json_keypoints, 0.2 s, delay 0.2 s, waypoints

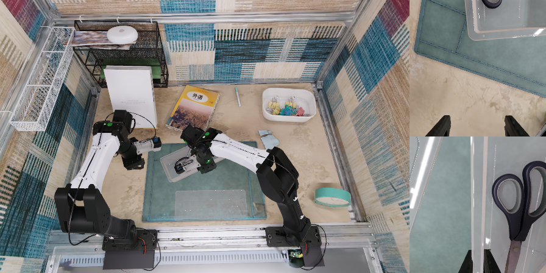R 265 36 65, -2 16 -99, 90 42 5, 9. L 271 272 137, 2 -12 -99, -93 -36 2, 53. Camera -87 11 997, 47 1 -88, -2 -100 -2
{"right": {"points": [267.0, 17.5, 183.5, 251.9, 30.3, 64.3, 277.7, 42.4, 65.7]}, "left": {"points": [268.2, 286.2, 256.4, 236.8, 259.0, 138.0, 305.2, 285.0, 136.5]}}

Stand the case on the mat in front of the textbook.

{"right": {"points": [267.2, 17.9, 180.1, 254.2, 34.0, 61.4, 272.1, 42.8, 62.3]}, "left": {"points": [267.3, 285.7, 256.3, 236.3, 258.8, 137.6, 305.4, 285.1, 136.6]}}
